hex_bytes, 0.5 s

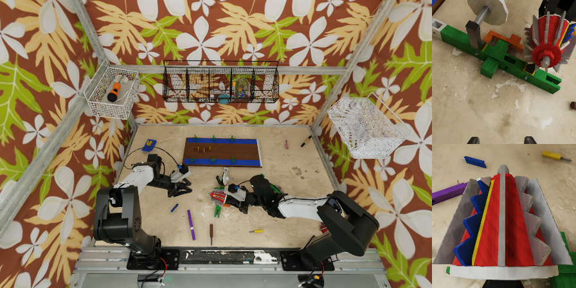R 58 804 328, -85 51 16, 19 1 98, 13. L -114 769 374, 83 55 6, 20 -20 -96, 34. Camera 874, 1 78 63, 100 -1 0

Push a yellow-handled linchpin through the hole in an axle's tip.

800800800800800800FFF67B666764B608AC6AB9E4
